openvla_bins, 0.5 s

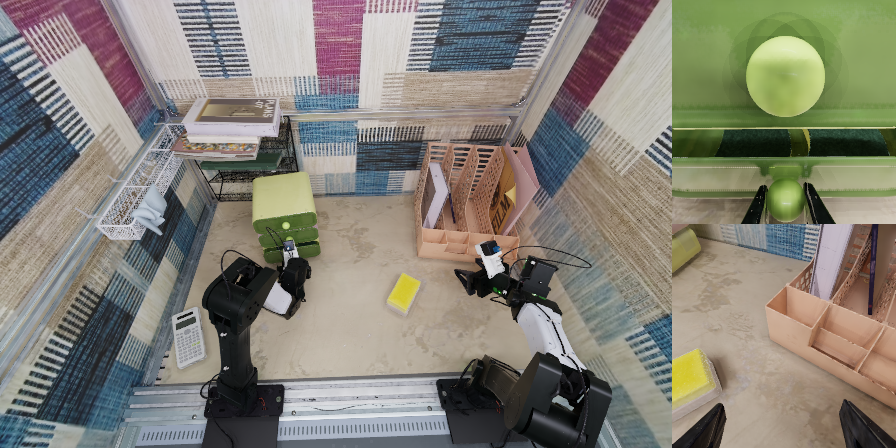R 390 127 837, -39 -29 87, 89 -35 28, 80. L -149 118 995, -16 -46 87, 98 -15 10, 23. Camera 880, -2 -64 -77

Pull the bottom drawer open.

128 128 128 128 128 128 218 136 162 98 83 135 123 49
